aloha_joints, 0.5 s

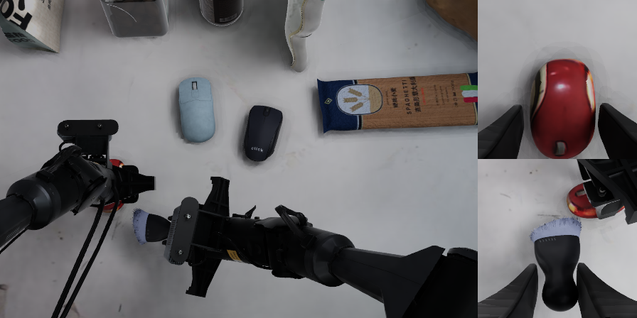R joints 55 109 -46 -49 -18 27, 202 87 69, 20 70 -69, 98 -18 10, 28. L joints -27 100 -40 17 24 -42, 280 201 29, 24 2 -97, 5 -100 -1, 59. Camera 20 -10 987, 31 1 -95, 3 -100 0
[-0.476, 1.738, -0.702, 0.297, 0.426, -0.736, 0.59, 0.958, 1.895, -0.810, -0.857, -0.322, 0.468, 0.28]

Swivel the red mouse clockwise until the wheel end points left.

[-0.480, 1.752, -0.694, 0.301, 0.415, -0.743, 0.43, 0.958, 1.895, -0.810, -0.857, -0.322, 0.468, 0.00]
